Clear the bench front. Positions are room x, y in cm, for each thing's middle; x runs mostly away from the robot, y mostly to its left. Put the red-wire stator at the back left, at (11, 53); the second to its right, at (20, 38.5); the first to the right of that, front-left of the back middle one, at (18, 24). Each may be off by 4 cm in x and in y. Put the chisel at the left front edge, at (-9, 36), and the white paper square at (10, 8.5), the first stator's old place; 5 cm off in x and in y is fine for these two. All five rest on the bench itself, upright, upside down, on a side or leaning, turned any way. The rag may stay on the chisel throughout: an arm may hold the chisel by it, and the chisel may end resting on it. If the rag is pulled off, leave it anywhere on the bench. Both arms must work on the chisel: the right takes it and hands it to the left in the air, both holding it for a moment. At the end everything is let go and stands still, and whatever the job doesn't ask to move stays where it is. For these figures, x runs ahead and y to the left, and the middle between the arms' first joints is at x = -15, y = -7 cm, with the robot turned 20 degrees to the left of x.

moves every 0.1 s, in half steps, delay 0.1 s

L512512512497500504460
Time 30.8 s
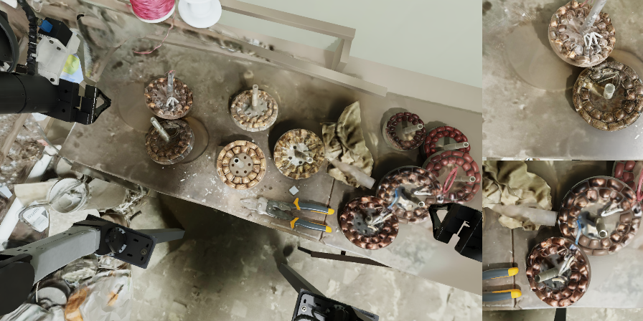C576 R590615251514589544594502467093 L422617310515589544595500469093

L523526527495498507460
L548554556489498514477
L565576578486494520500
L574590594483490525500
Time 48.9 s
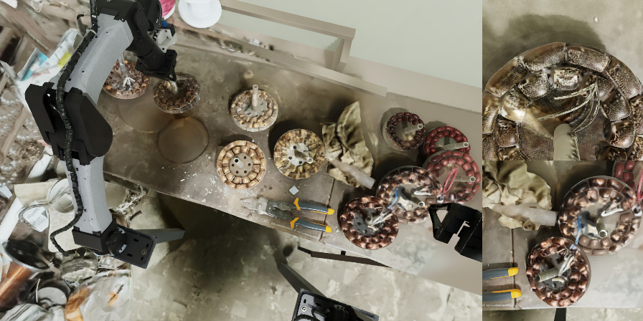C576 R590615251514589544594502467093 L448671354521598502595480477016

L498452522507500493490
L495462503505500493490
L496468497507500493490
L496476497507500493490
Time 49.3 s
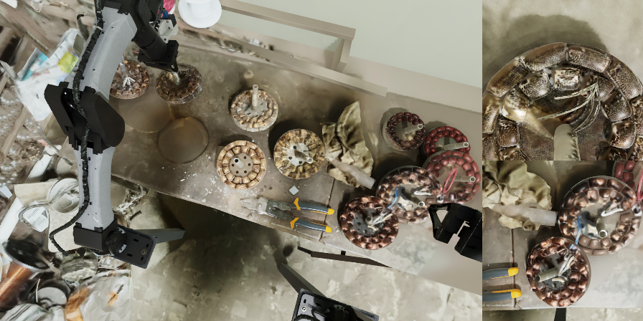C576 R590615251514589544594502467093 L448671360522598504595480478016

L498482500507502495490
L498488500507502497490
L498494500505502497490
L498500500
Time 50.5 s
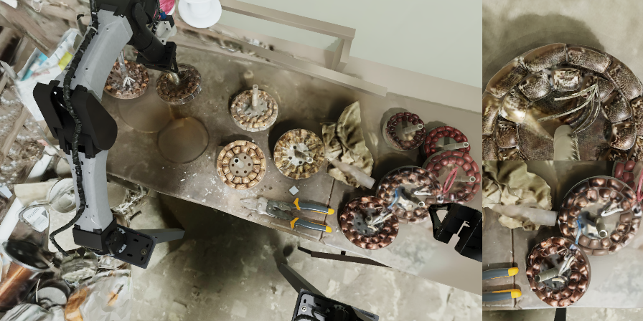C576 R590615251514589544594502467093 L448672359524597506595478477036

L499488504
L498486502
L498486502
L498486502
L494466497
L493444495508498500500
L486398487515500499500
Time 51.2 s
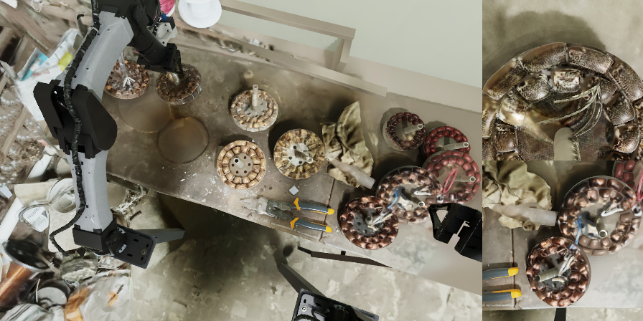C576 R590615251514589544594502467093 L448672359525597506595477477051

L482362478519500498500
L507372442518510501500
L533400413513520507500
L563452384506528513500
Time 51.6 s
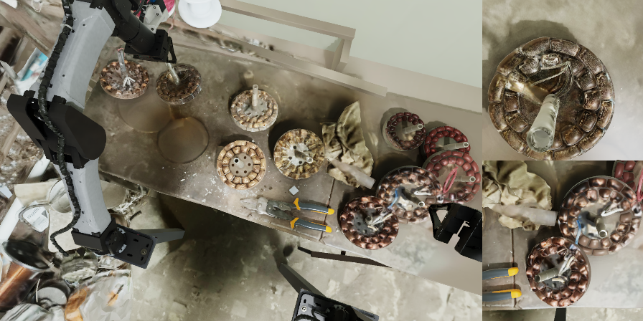C576 R590615251514589544594502467093 L447653355526595515594478473051

L590490381501536518500
L596516382500536520500
L590518393502534521500
L583512396506532522500
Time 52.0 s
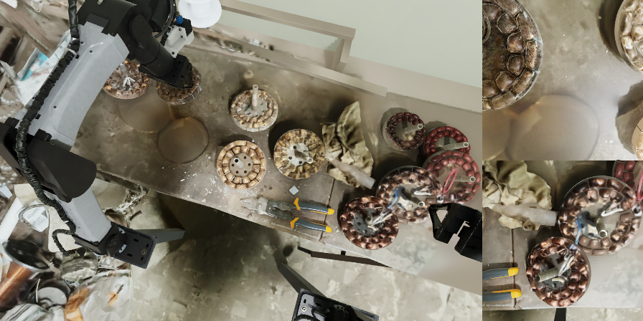C576 R590615251514589544594502467093 L463648333523597510587484454051

L583502398508530520500
L583502396508530520500
L584506394506528522500
L580510393506526523500
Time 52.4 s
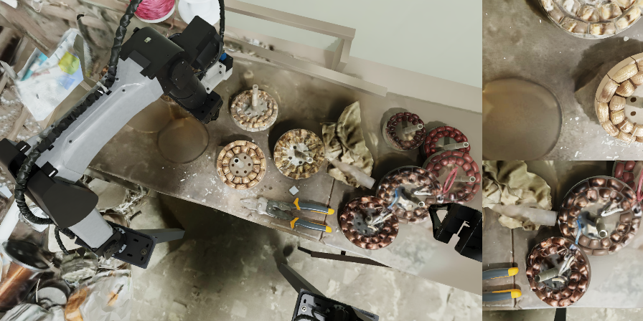C576 R590615251514589544594502467093 L479647314518598508575492435051

L578510391504524523500
L567512405504520523500
L560518420504516521500
L541530447502510521500
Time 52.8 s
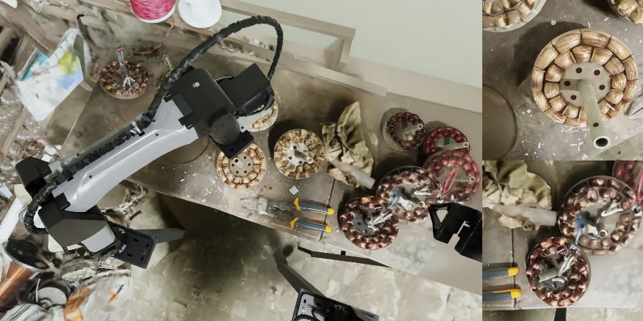C576 R590615251514589544594502467093 L495646294514599509561499421051

L525538464502504521500
L509530487501498516500
L502522500501496515500
L496518509502494513500
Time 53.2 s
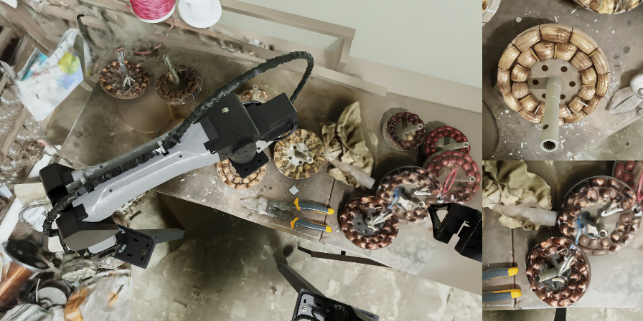C576 R590615251514589544594502467093 L500648287509599508556502417051

L496520509502494511500
L494524509500494510500
L497524507500496510500
L497522506500496510500
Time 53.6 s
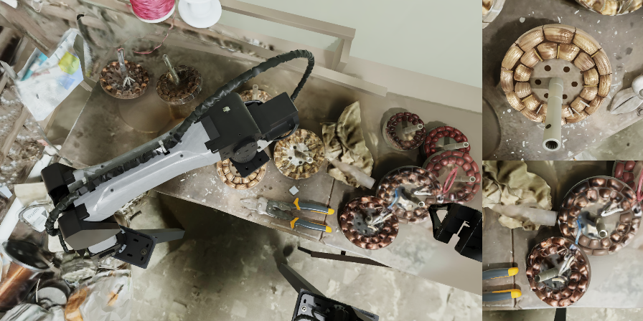C576 R590615251514589544594502467093 L500648288508599509557503418051

L497514504501498506500
L497502504
L500494502
L500494500
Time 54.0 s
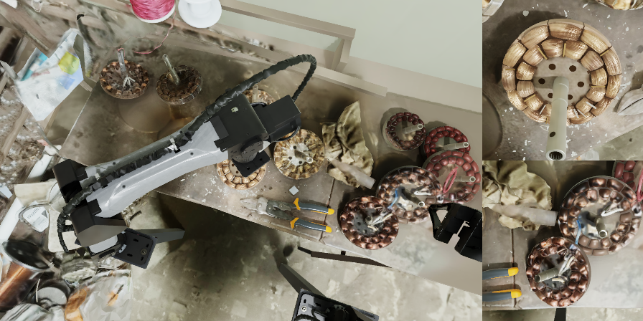C576 R590615251514589544594502467093 L499651288504600509558505419051

L500494500
L500494500
L500494500
L502494498
L502494498
L500494500
L500496500
L498510500498500500500
L496526499496500501500
L492558498493500505500
L488584498489502506500
L490592498489502506500
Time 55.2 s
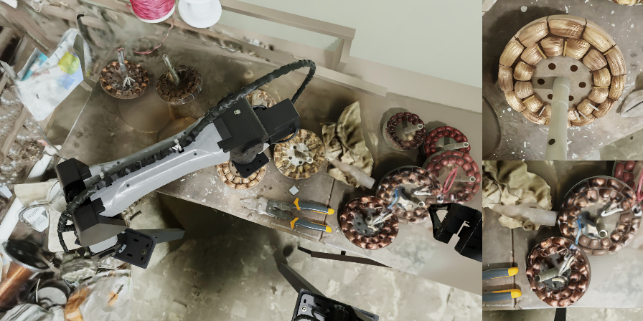C576 R590615251514589544594502467093 L498656288501600508558506419051

L495588503489502502500
L501570506490502500500
L501562504490502500500
L501546504492502500500
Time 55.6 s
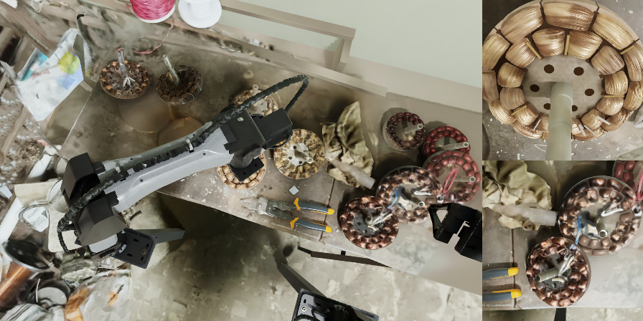C576 R590615251514589544594502467093 L496665288498600505558505419051

L498542500491502502500
L498536500493502505500
L496534497493502505500
L494534497493502505500
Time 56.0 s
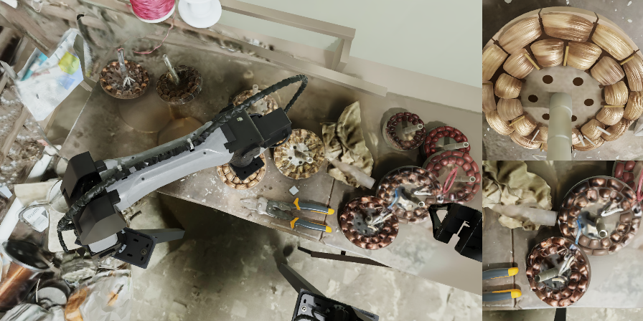C576 R590615251514589544594502467093 L497667288500600505558504419051

L493532497493502505500
L493530497493502505500
L496518499495502503500
L500506500
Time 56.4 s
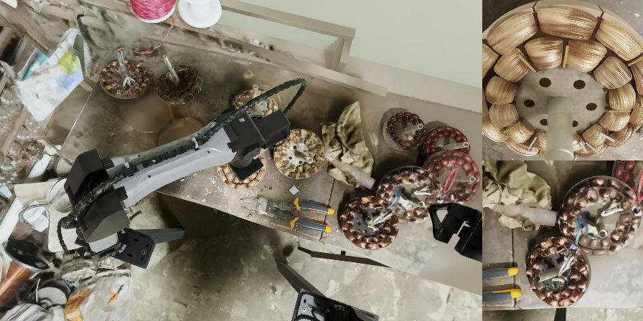C576 R590615251514589544594502467093 L496671288498600502558503418051

hold
hold
L500498500500498500460
L500498500500498500460
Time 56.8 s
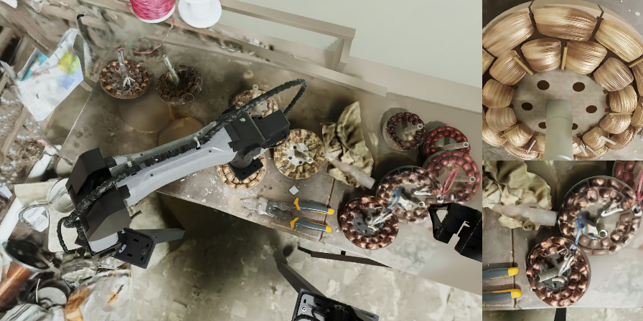C576 R590615251514589544594502467093 L496671288498600501557502418042

L500498500500498500466
L500498498500500500484
L500498498500500500484
L500498498500500500484
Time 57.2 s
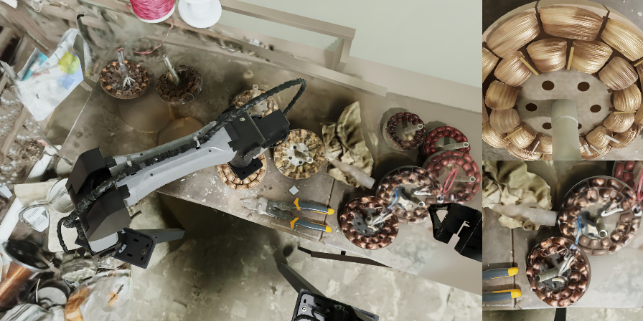C576 R590615251514589544594502467093 L496671288498600501557502418016

L500482498
L500468498
L491442506500498500490
L481416517500496500490
L452414540500490498490
L429414562503484494490
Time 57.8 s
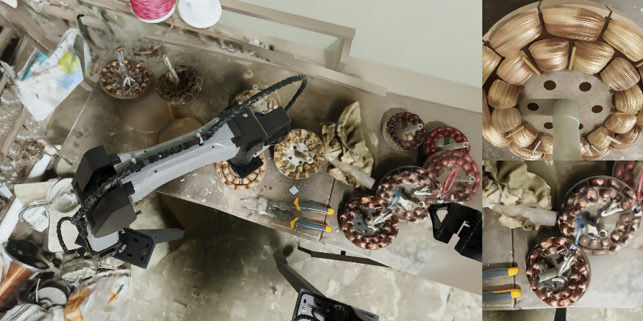C576 R590615251514589544594502467093 L495671289495600497558501419016

L418420588510482492490
L416420600514482490490
L425420602516484491490
L438420600516488491490
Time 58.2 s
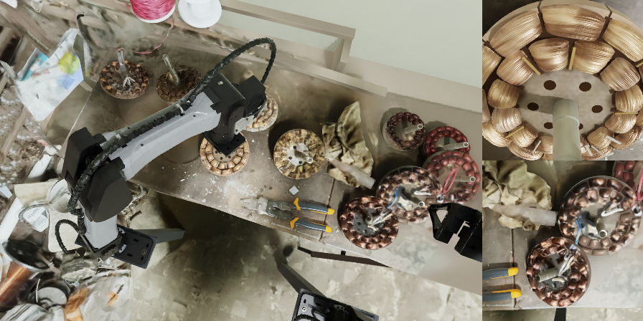C576 R590615251514589544594502467093 L483670302493600493569499427016

L455422597516490491490
L467428598516490491490
L478448581516494491490
L482460562514496492490
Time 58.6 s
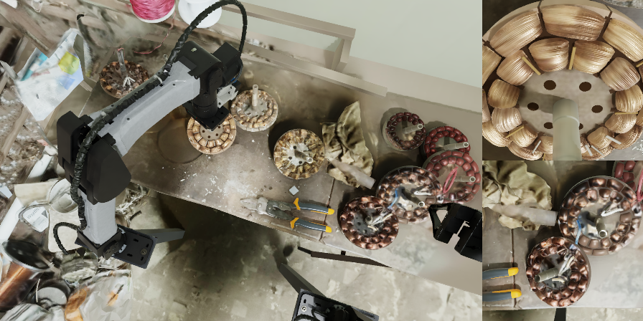C576 R590615251514589544594502467093 L474668317495600494575500434016

L489468535513500494490
L502468521516502493490
L509466516516504491490
L509472516516504491490
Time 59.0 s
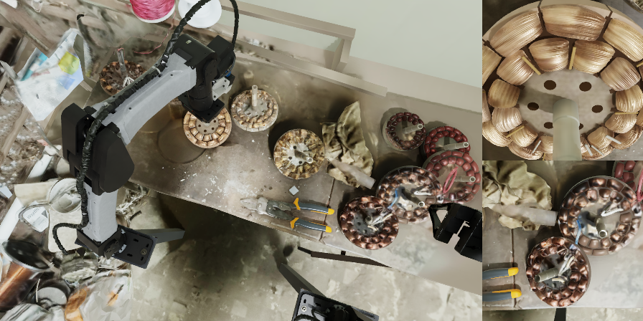C576 R590615251514589544594502467093 L471671321494600493577500436016

L510478514516504491490
L508484514516504493490
L507490516516504493490
L510496514513504494490
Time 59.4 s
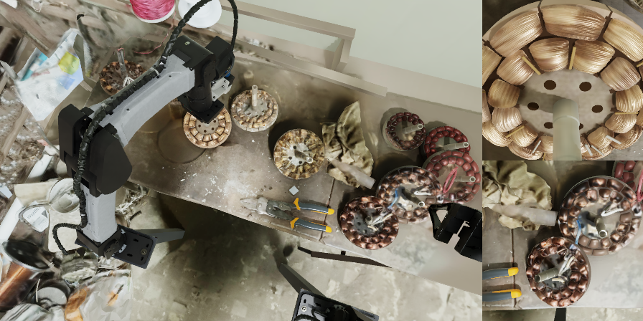C576 R590615251514589544594502467093 L471671321495600494577500436016

L509496516513504494490
L509494516511504494490
L509494516511504496490
L509494516511504496490
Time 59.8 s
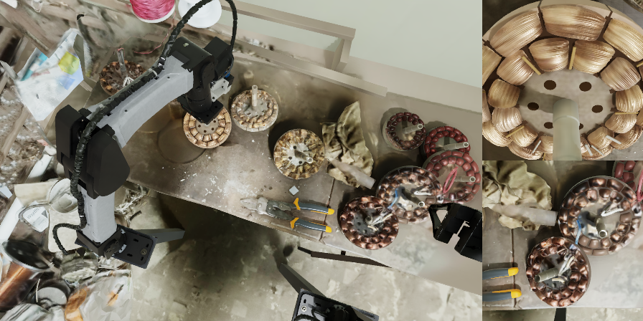C576 R590615251514589544594502467093 L471671321496600495577500436016

L509494516511502496490
L509494516511502496490
L509494516511502496490
L509494516511502496490
L509496516509502496490
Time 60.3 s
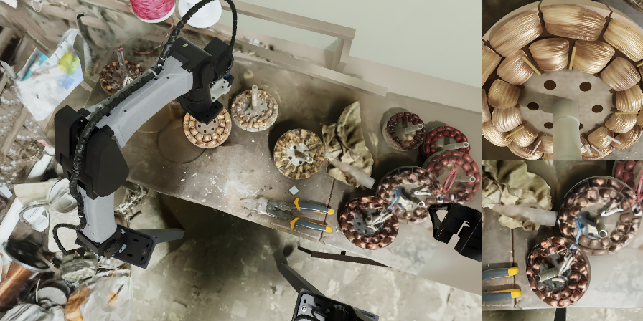C576 R590615251514589544594502467093 L471671321496600495577500436016

L509496518509502496490
L507496518509500498490
L509496516509500498490
L509496516509500498490
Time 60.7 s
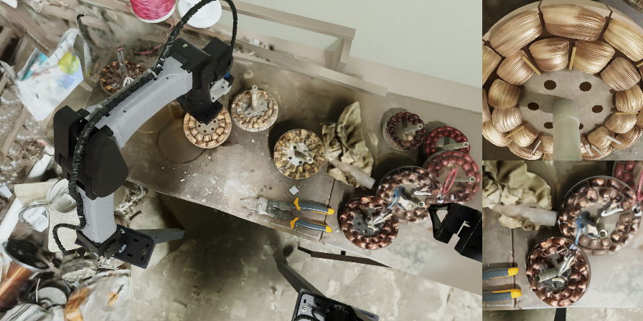C576 R590615251514589544594502467093 L471671321496600495576500435016

R498512510500510500460 L507496516509500498540
R496522520500520502460 L505496515507498497540
R494546540500544502473 L498474502505498497540
R497558557500564502494 L480456468491500502534
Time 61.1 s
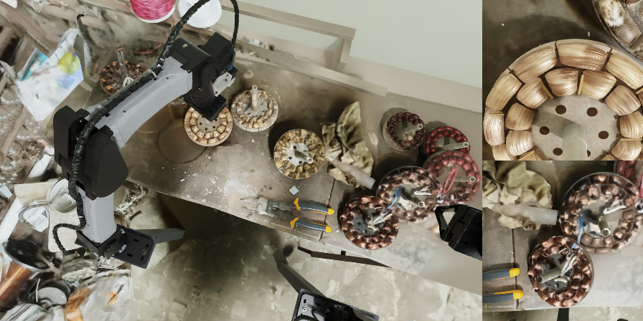C576 R589618253514590542593503463053 L475671327501600506576503435056

R501572569500582500500 L473410452491500502529
R510576575502596500500 L468372445494498499513
R515580578504602499500 L442360432500486500500
R516578576505606497500 L416368419502472502500
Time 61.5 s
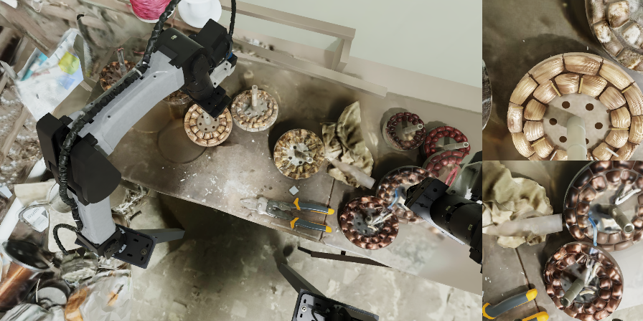C576 R584631263523592531577502437049 L475658329507599516577505436087

R515578572505606495500 L388402407503454507500
R511576569505606495500 L371436408500438508500
R512572563507604493500 L362460412500428510500
R512572553509604494500 L364464423502424509500
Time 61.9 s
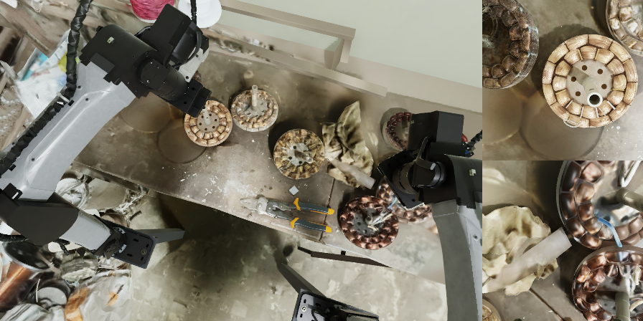C576 R584647275533594513541499409049 L464637321508594532587509452087

R514582533505602495500 L366464425507424507500
R515590517501602494500 L366462425507424507500
R517584507499592494500 L364464425507422507500
R515576497497582493500 L363466427507422507500
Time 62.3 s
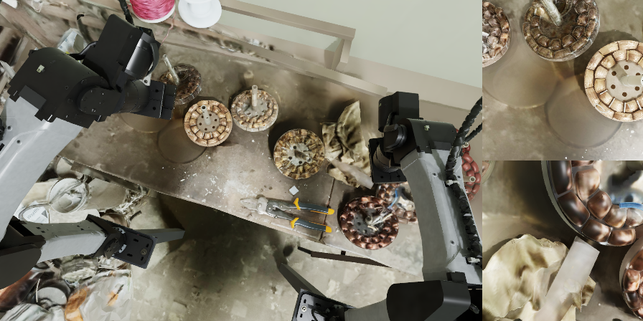C576 R584662283534594498495500400049 L448625315499588547599509486087

R514552492499564494500 L373478429502428509500
R510536490497548495500 L383484431500436510500
R510516488497532495500 L404498437494450511500
R510506488496520497500 L421508444488460512500
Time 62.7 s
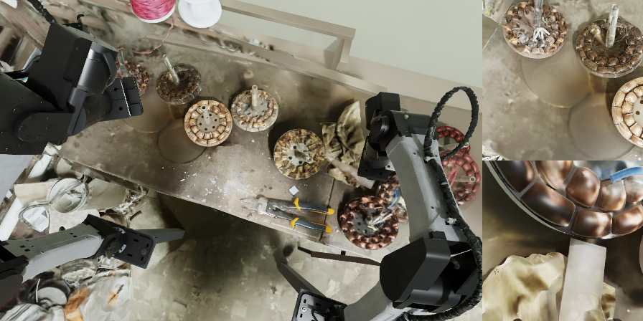C576 R585671285533594489466501406049 L433616310486581557598503519087

R507500485494512497500 L442520450481474513500
R507500485492506498500 L457528457477482512500
R505500485492504498500 L467528459477490512500
R505500485492504498500 L469528461477492512500
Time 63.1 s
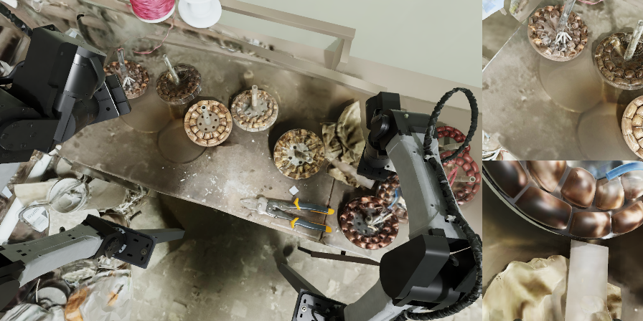C576 R585672285533594488461502408049 L428614308480579558595502530087

R505500487492502498500 L471528462477494512500
R506502489492502498500 L471528462477494512500
R505502493 L473528462477496512500
R503500494 L478524467480496510500
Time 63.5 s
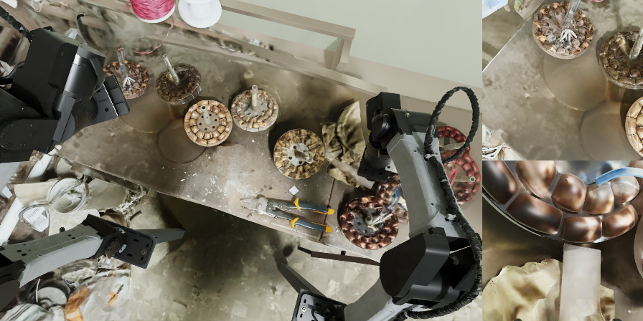C576 R585672283533593485460500408049 L427615307478580556595503532087

L483518472484498509500
L488512479486500508500
L492510486491500506500
L497506493495500503500
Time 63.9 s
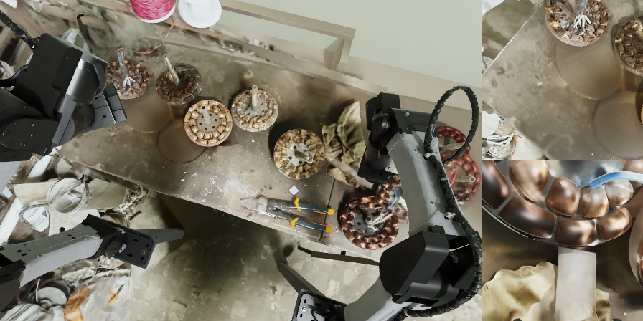C576 R585672283533593483460498409049 L425617304475583550594508533087

hold
hold
L504502503
L503502505
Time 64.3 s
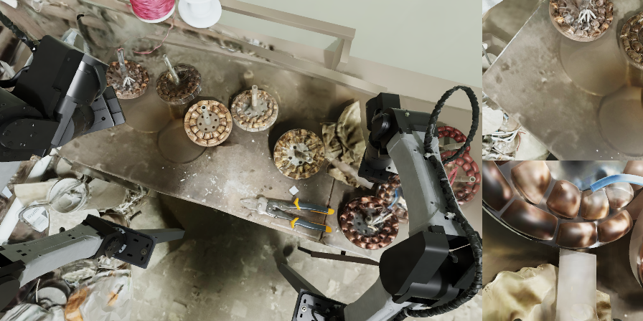C576 R586672283534593484460498409049 L424617303474583549594510533087

L504502503
L504500503
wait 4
R505514495
R510530488
R519554473502498500500
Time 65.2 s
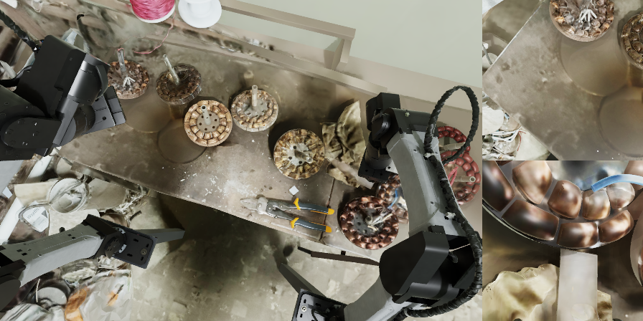C576 R586673283534593484460499409049 L424617303474583549594510533087

R528570463502496500500
R529558475506496499500
R527540497513494498500
R522524512515494497500
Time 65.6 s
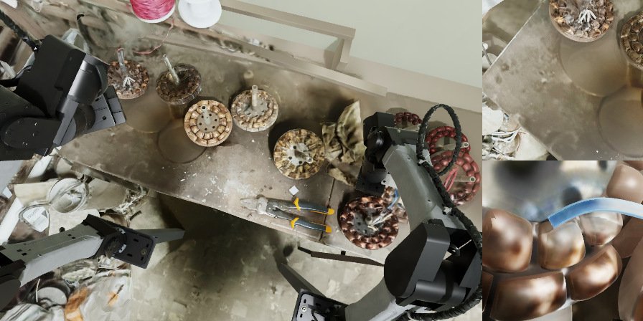C576 R589684275533592479459494409049 L424617303474583549594510533087

R519522508511494498500
R513512505508496500500
R507504503506496499500
hold
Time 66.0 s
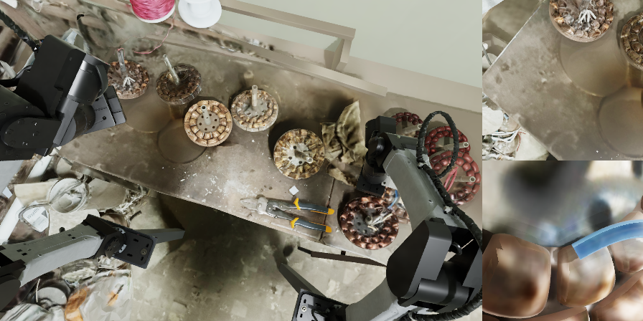C576 R591688276534592483460498408049 L424617303474583549594510533087

hold
hold
hold
hold
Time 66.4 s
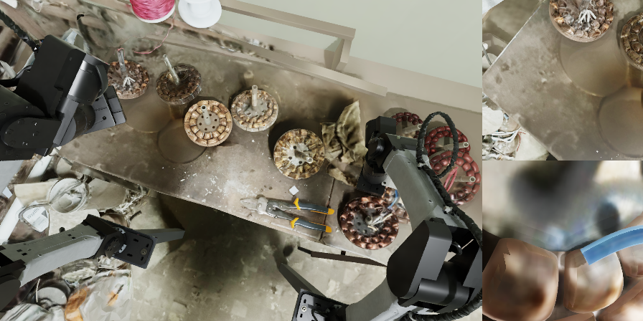C576 R592688277535592484460499408049 L424617303474583549594510533087

R498496498
R498496500
hold
hold
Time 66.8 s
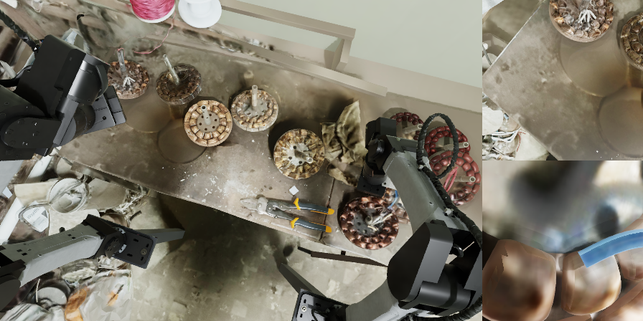C576 R592688276535592485462499408049 L424617303474583549594510533087

R500498500500502502460
R500500500500502502460
R500500498500502502470
R500498500500502502469
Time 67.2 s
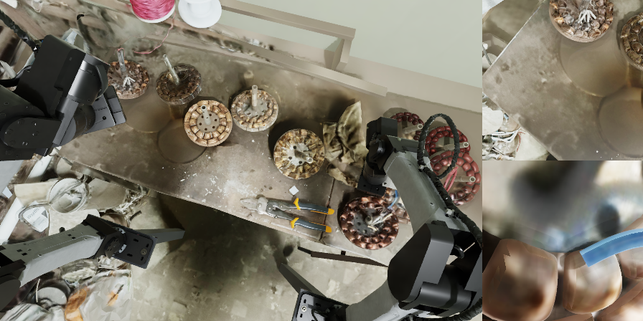C576 R592688277534593485462500408032 L424617303474583549594510533087

R500498500500500500469
R498476500
R496454499
R492410500
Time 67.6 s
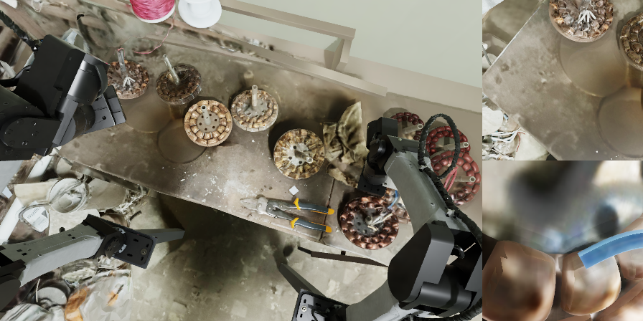C576 R591688276534593484461499408032 L424617303474583549594510533087

R489370506
R475340512509498498490
R464330505511496498490
R434344493515490497490
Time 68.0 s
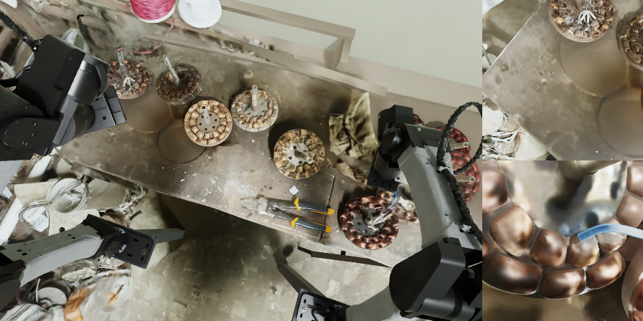C576 R591671278534593486462501408032 L424617303474583549594510533087

R413360487517484495490
R388386489523476494490
R376404499530472494490
R368432509534470494490
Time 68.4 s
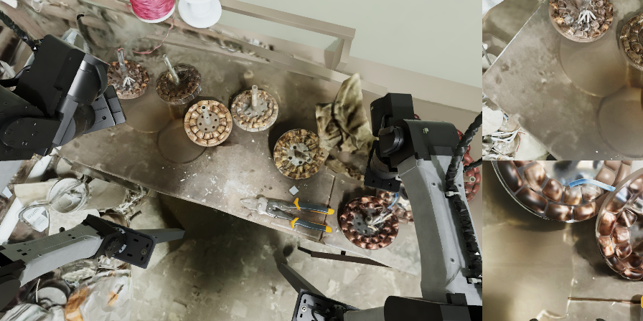C576 R576651277536593499474509404032 L424617303474583549594510533087

R365456515534468494490
R366482519534468494490
R364492529538466493490
R365492537544466496490
